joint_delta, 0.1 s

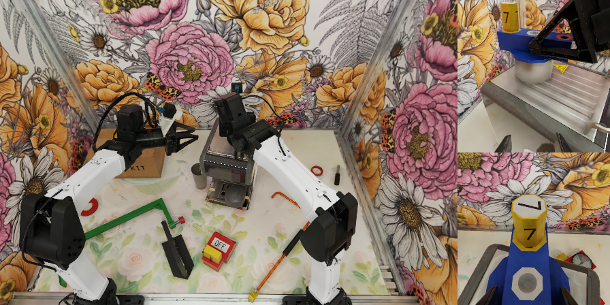R joints 37 108 113 -41 30 20, 463 -67 338, 87 1 -50, 1 -100 0, 49. L joints -12 99 80 -3 55 17, 426 72 307, 35 -92 -21, -93 -36 1, 37. Camera -124 -52 883, 64 1 -77, 1 -100 -1

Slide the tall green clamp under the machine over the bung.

R506489505486505503501 L507493499461497526513
